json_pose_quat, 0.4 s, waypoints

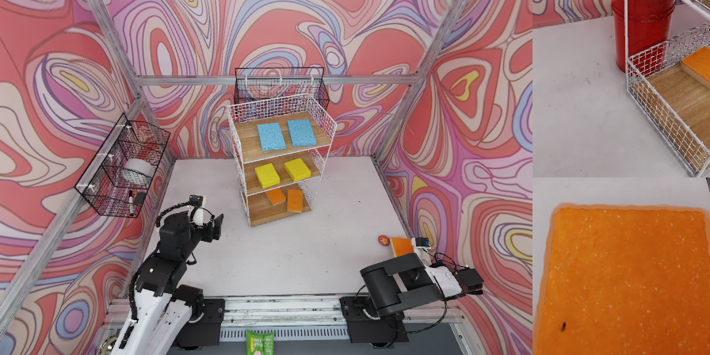R 143 -458 67, 70 -8 -71, -11 -99 0, 57. L 238 245 252, 88 -21 -42, -24 -97 0, 90. Camera -132 57 884, 64 -1 -77, -1 -100 0
{"right": {"position": [0.143, -0.458, 0.067], "rotation": [0.022, 0.922, -0.052, 0.383], "gripper": 0.057}, "left": {"position": [0.238, 0.245, 0.252], "rotation": [0.062, 0.838, -0.101, 0.533], "gripper": 0.090}}

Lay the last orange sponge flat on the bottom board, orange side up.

{"right": {"position": [0.221, -0.328, 0.107], "rotation": [0.006, 0.924, 0.024, 0.381], "gripper": 0.016}, "left": {"gripper": 0.091}}
